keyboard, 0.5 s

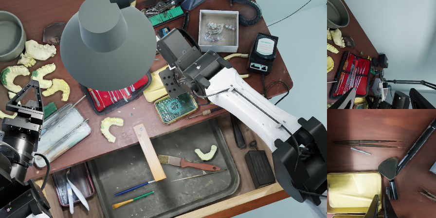R 33 1038 351, -17 94 30, 89 2 46, 10. L -249 838 242, 12 25 96, 29 -94 20, 81. Camera 1065, 0 97 25, 100 0 0

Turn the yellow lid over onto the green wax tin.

R> d3 f11 s3 k1 l1 x1
